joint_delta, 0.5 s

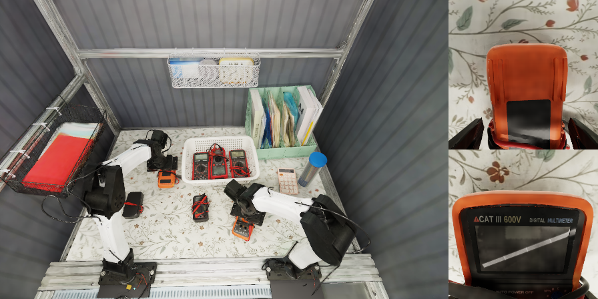R joints 43 86 47 -48 9 67, 195 -154 35, 15 -7 -99, -41 -91 1, 76. L joints -11 116 87 -46 -4 -13, 437 226 52, 26 0 -97, 3 -100 0, 85. Camera -119 -49 873, 63 -1 -78, -3 -100 0

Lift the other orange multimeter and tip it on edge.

R412362519517321397459 L643385437484764586502
